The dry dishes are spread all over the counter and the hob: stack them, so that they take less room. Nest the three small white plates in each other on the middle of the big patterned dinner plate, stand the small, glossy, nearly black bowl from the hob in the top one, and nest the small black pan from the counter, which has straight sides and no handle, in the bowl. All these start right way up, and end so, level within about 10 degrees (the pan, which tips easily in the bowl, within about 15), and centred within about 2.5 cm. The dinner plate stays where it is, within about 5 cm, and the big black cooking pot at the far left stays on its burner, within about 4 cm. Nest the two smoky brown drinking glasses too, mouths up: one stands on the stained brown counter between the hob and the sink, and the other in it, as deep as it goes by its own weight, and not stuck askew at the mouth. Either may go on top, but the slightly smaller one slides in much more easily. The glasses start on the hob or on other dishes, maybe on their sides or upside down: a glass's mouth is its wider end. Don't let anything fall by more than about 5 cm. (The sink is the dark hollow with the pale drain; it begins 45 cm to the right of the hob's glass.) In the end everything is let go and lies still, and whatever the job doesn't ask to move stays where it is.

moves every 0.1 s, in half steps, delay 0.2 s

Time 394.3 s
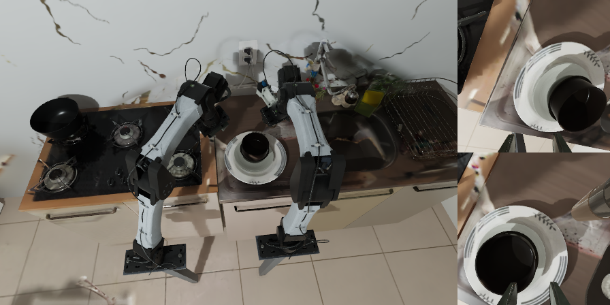C559 R533674391477589540585499552029 L489676380516596522582475552032

hold
hold
hold
hold
hold
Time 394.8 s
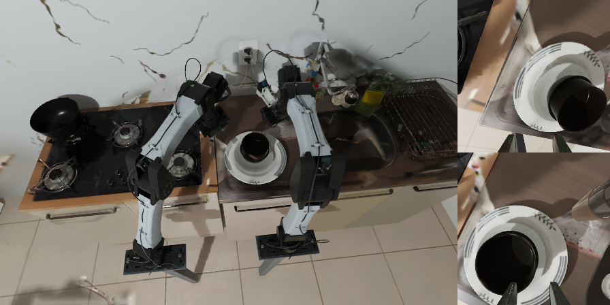C559 R533674391477589539585499552029 L489676380516596522582475552032

hold
hold
hold
hold
hold
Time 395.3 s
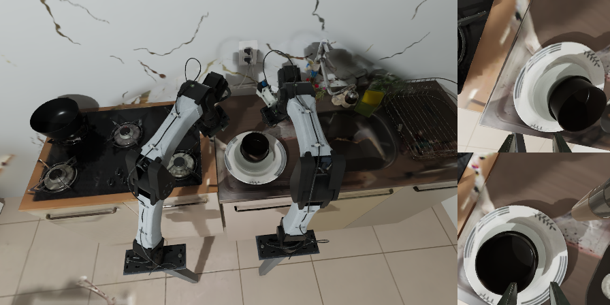C559 R533674391477589539585499552029 L489676380516596522582475552032

done
